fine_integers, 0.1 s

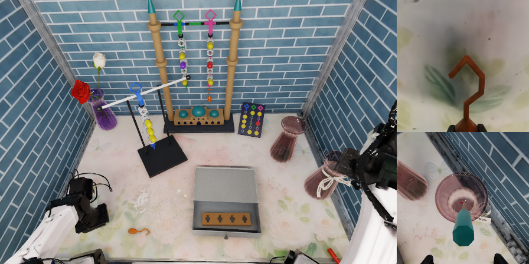R 226 -455 322, 55 -33 -77, -55 -84 -3, 50. L 165 355 40, 13 9 -99, 39 -92 -3, 17. Camera -89 -39 847, 65 3 -76, 1 -100 -3
22619,-45458,32180,26807,-8143,9884,5000,16468,35507,3994,-30125,-6153,-2286,1733

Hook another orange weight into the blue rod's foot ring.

22600,-45444,32160,26816,-8140,9867,5056,19557,34220,6376,-29065,-5679,-4420,1106
